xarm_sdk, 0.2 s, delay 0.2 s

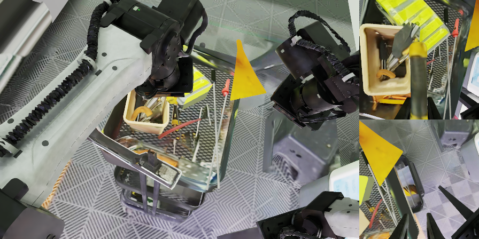R 239 -285 191, 29 -23 -93, -79 -61 -9, 24. L 338 -49 192, 23 -32 -92, -32 -92 24, 22. Camera 49 76 639, 42 -24 -88, -27 -95 13
right.set_servo_cartesian([238.7, -284.5, 191.0, -174.4, -21.1, -54.2])
right.set_gripper_position(216)
left.set_servo_cartesian([337.7, -49.4, 192.2, 165.6, -18.0, -14.5])
left.set_gripper_position(198)

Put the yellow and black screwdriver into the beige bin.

right.set_servo_cartesian([238.9, -284.7, 191.2, -174.5, -21.1, -54.2])
right.set_gripper_position(225)
left.set_servo_cartesian([371.2, -2.7, 192.3, 171.2, -14.4, -16.7])
left.set_gripper_position(0)
